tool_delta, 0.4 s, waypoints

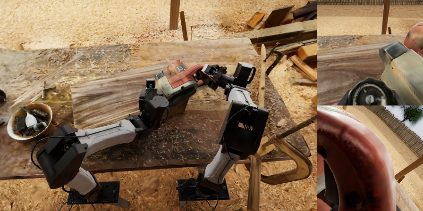R 202 613 582, -68 21 70, 51 -55 66, 52. L -39 614 469, -7 24 97, 100 3 6, 50. Camera 826, -1 84 54, 100 1 0

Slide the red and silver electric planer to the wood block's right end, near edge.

R487529468489494493459 L487541496486496504457
